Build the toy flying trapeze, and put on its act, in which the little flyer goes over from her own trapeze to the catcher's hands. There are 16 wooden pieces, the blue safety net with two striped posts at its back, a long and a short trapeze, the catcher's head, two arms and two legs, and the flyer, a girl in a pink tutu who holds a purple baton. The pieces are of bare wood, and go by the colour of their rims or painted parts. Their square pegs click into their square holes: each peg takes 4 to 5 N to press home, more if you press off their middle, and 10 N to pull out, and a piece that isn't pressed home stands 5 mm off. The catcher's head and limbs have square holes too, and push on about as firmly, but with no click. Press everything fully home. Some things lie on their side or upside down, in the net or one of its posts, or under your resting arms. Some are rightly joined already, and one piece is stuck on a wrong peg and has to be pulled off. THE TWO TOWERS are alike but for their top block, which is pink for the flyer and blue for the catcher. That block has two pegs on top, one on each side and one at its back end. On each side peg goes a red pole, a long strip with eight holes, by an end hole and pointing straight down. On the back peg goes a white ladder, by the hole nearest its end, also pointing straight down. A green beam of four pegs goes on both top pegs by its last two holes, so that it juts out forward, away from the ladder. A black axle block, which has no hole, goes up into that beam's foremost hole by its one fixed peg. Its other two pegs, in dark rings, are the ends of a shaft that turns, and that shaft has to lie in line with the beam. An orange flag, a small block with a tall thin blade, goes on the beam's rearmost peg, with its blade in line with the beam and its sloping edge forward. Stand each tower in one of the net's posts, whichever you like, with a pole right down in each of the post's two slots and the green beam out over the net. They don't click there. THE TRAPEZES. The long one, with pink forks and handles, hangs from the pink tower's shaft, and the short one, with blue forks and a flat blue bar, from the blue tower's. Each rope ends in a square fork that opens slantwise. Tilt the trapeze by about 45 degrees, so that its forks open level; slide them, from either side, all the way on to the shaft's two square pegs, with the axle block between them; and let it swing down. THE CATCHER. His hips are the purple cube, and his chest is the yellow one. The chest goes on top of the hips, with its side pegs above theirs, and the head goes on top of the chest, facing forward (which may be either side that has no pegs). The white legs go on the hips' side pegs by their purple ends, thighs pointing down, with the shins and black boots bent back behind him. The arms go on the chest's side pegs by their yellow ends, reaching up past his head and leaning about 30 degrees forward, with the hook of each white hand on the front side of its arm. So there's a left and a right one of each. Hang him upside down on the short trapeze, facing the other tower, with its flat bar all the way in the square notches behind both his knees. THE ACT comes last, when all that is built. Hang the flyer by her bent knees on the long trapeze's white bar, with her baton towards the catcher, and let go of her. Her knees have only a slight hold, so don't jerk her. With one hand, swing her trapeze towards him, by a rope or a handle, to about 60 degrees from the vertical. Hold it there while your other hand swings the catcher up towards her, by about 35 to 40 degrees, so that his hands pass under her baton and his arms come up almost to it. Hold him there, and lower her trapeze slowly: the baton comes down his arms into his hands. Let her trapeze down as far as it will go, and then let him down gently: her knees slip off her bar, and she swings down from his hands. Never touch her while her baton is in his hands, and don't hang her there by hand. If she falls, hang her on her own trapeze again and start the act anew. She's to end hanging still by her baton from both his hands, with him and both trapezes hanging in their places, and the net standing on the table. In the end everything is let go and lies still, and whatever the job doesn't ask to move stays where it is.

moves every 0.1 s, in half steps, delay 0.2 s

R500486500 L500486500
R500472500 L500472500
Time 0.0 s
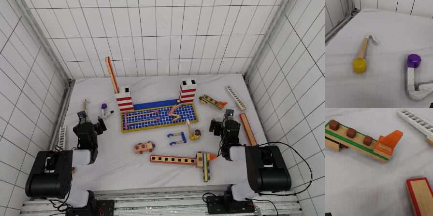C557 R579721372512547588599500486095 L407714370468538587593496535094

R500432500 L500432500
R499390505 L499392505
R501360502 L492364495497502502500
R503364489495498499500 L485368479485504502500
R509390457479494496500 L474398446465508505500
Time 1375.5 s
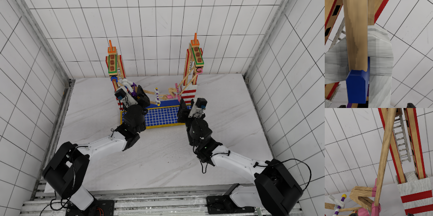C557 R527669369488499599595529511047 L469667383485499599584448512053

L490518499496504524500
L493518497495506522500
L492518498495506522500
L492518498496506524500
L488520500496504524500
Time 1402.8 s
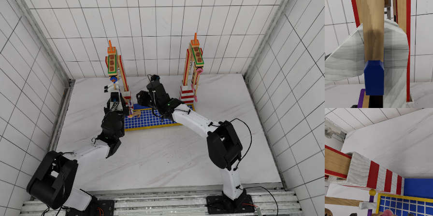C557 R474689389444553564579557523047 L448673380487497599599510514031

hold
hold
L503502498
hold
hold
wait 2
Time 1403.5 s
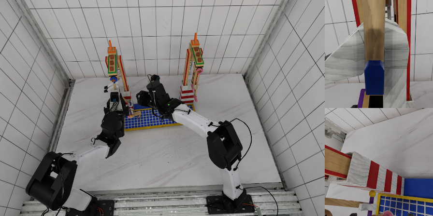C557 R474689389444553564579557523047 L448673380487498599599510513031

hold
hold
L500500500497500499523
L500500500498500501523
L501496502502500499513
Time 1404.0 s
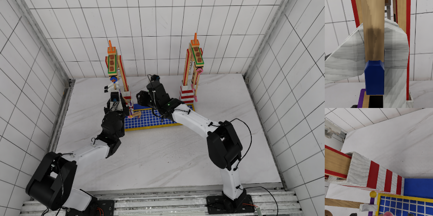C557 R474689389444553564579557523047 L448674380486500599599511514041

L501484502505502497500
L503480501507502496500
L503480501507502496500
L503478501510502496500
L503476501510502496500
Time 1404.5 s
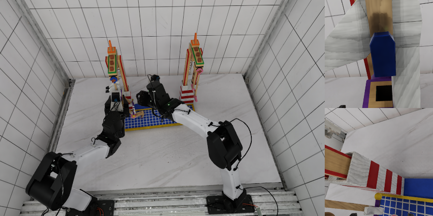C557 R474689389444553564579557523047 L448676380486503599598512514053

L503474501510502496500
L503476501510502496500
L502476492510502496500
L504476484510502496500
L506476471510502496500
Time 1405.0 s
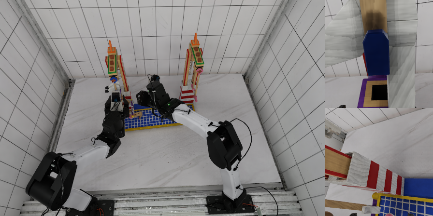C557 R474689389444553564579557523047 L448676380486503599598512514053

L506482464510502496500
L503488451507500496500
L503492447505500497500
L502490457505500497500
L500490462505498497500
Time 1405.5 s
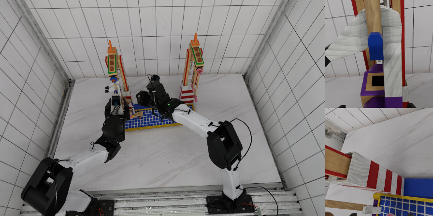C557 R474689389444553564579557523047 L450674372487502599599511513053

L499496468
L501500467
L497498469
L498496473
L497496480
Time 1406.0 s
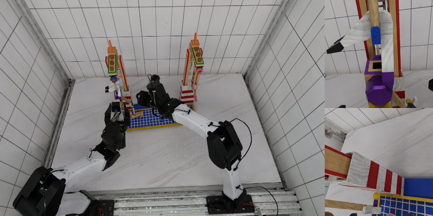C557 R474689389444553564579557523047 L451674366487501599599511513053

L498498482
L500498481
L501498478
L500498481
L498498489
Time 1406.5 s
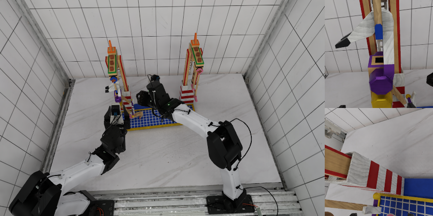C557 R474689389444553564579557523047 L451674363486501599598511514053

L499498494
L500498496
L500498496
L500498496
L500498496
